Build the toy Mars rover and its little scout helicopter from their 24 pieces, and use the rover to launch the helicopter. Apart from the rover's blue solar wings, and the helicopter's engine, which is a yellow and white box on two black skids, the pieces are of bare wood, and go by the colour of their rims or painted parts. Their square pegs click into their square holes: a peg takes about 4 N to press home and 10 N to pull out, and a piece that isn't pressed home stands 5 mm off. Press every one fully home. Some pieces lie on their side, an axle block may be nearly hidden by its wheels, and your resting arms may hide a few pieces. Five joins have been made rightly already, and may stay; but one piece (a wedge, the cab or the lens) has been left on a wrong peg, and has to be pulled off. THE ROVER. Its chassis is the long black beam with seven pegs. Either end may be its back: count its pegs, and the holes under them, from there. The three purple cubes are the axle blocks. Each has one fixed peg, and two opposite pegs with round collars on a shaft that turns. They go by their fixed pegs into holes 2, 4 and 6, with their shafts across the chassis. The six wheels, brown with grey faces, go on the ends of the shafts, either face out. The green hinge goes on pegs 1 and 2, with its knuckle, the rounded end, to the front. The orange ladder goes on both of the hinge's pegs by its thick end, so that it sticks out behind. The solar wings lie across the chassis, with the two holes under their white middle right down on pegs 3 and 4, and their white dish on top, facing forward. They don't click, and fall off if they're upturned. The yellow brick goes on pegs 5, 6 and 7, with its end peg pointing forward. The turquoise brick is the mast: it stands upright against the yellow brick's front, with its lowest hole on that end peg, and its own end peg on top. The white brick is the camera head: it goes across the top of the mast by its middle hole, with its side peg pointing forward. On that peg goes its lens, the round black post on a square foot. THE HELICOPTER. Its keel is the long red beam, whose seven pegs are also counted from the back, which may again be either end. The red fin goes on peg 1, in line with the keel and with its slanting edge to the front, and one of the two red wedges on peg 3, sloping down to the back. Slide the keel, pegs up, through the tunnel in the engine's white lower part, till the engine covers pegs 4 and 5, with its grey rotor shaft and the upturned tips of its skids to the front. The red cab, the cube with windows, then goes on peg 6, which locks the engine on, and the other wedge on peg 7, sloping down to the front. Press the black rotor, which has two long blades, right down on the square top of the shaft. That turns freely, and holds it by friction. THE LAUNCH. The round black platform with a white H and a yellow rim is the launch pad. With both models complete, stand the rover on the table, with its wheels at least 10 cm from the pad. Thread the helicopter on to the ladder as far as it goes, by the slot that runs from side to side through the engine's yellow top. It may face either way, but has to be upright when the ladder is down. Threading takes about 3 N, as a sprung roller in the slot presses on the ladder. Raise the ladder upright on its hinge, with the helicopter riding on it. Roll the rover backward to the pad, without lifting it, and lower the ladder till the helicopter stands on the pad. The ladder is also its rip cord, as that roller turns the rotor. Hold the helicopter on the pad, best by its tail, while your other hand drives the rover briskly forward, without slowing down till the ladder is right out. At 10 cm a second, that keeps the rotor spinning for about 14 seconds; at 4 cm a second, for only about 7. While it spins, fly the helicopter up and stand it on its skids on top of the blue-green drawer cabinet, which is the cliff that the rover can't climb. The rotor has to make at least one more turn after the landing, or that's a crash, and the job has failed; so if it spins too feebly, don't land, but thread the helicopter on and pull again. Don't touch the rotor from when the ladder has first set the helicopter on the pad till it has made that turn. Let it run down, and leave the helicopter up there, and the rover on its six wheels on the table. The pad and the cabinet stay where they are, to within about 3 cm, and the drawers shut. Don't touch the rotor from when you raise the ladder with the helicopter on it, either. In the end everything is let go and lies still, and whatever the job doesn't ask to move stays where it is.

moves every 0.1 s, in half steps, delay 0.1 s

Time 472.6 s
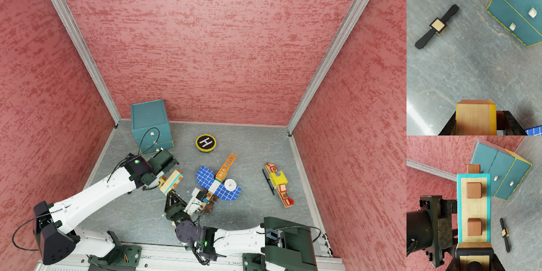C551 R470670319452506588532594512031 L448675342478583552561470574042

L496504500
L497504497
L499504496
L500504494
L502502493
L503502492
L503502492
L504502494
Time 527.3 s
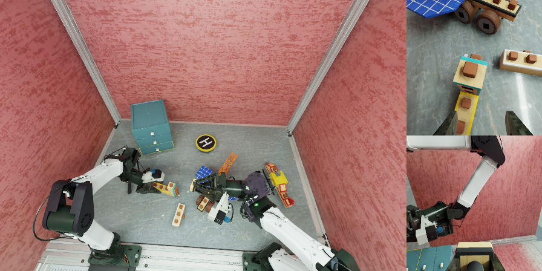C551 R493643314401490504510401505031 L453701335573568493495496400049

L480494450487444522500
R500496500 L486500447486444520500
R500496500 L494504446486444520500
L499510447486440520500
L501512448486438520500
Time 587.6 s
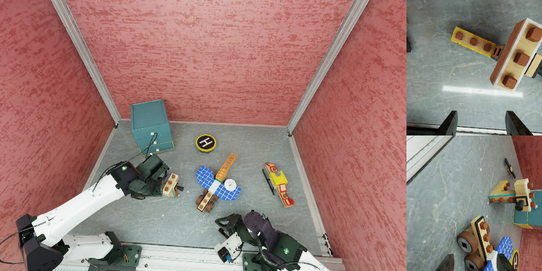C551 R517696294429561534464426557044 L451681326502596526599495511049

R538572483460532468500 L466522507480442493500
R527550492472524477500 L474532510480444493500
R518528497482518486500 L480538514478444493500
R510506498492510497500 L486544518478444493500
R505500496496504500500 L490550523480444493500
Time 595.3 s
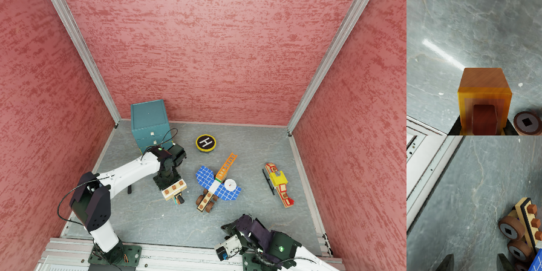C551 R522705292443576531464443574044 L465700337500600499584501555031

L571472466502554499490
L571482466500554500490
L569488469501554502490
L572488470502554499490
L572488470502554499490
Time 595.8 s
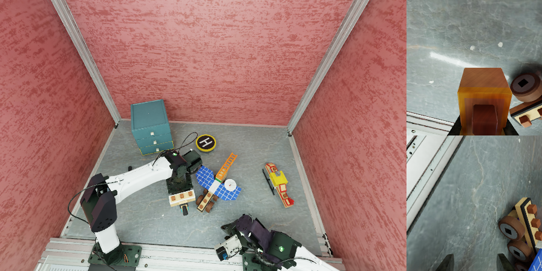C551 R522705292443576531464443574044 L479697329500600499597501523031

L571490472504554499490
L565494475504554499490
L560496477502554499490
L542494486502540499490
L537496490504538499490
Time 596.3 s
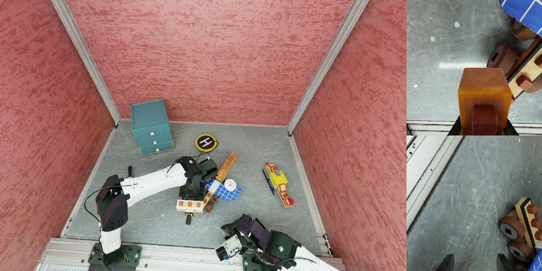C551 R522705292443576531464443574044 L492698322499600498599500490031

L532496490504536499490
L535496491503536497490
L536496493503536497490
L530498495503534497490
L529496497503532497490
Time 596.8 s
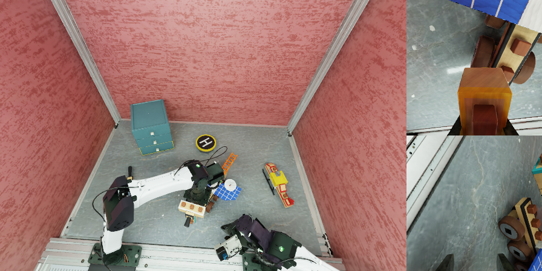C551 R522705292443576531464443574044 L496700320499600498595501470031

L526496496503530497490
L527498498505534496490
L525500499505540496490
L524500501504538494490
L521498505504526494490
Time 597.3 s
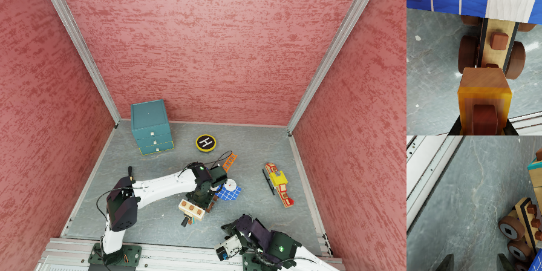C551 R522705292443576531464443574044 L498701318498600498588501452031

L517496506504516494490
L517496504503510497490
L514496503503506497490
L514494503503504497490
L514492503
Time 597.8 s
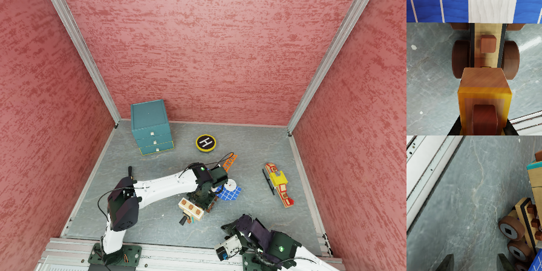C551 R522705292443576531464443574044 L499702318499600498583500445031

L512492504
L508496503
L501500502
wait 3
L504502509
L508504514
L510506520
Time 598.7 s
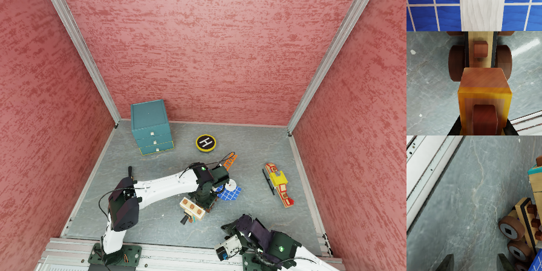C551 R522705292443576531464443574044 L502701319501600500583499444031

L506506521
L504502520
L502502521
L500502522
L496502517
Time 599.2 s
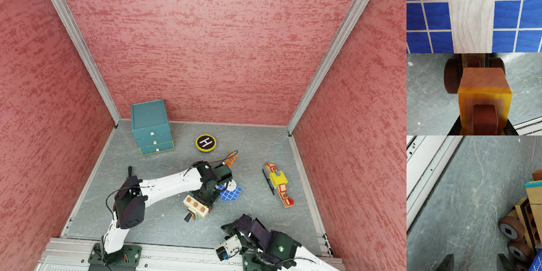C551 R522705292443576531464443574044 L505702322502600500582499443031

L491502510
L489500504
L489498504
L489498504
L491498504
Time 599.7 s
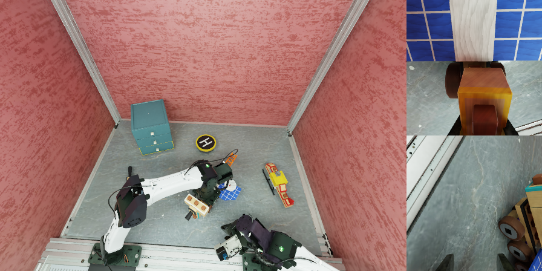C551 R522705292443576531464443574044 L505703323501600500582499443031

L491498504
L494498502
hold
hold
hold
